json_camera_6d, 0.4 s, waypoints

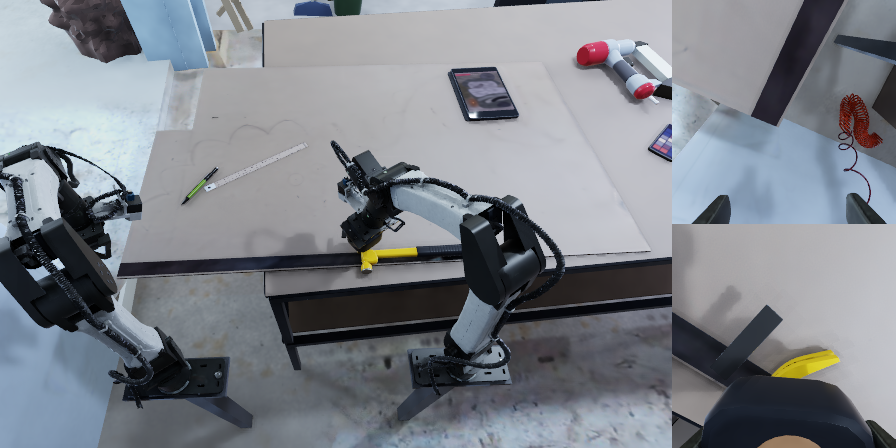R 69 20 938, -16 40 90, 78 -51 36, 79. L -498 40 837, 0 55 84, 50 72 -48, 64. Camera 888, 1 -54 -84
{"right": {"position": [0.069, 0.020, 0.938], "rotation": [-0.601, -0.765, 0.232, 0.784, -0.508, 0.357], "gripper": 0.079}, "left": {"position": [-0.498, 0.040, 0.837], "rotation": [0.867, -0.419, 0.270, 0.498, 0.724, -0.478], "gripper": 0.064}}

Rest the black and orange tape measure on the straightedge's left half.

{"right": {"position": [-0.085, 0.034, 0.927], "rotation": [-0.657, -0.730, 0.189, 0.735, -0.564, 0.376], "gripper": 0.069}, "left": {"position": [-0.498, 0.039, 0.837], "rotation": [0.867, -0.418, 0.270, 0.498, 0.724, -0.478], "gripper": 0.064}}
